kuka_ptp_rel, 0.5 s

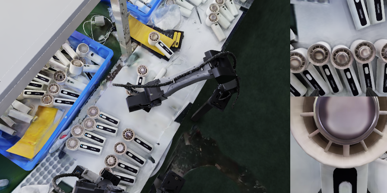R joints 49 118 91 -59 18 47, 304 -22 59, 27 -16 -95, 0 -99 16, 39. L joints 20 70 69 -69 7 19, 252 357 191, 36 -1 -93, -1 -100 1, 52. Camera 151 219 1015, 16 -25 -95, -84 -54 0

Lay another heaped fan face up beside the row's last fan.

R: PTP_REL {A1 8.90, A2 -1.77, A3 2.18, A4 -1.80, A5 2.58, A6 9.57}
R: GRIP(12.1)
L: GRIP(53.0)
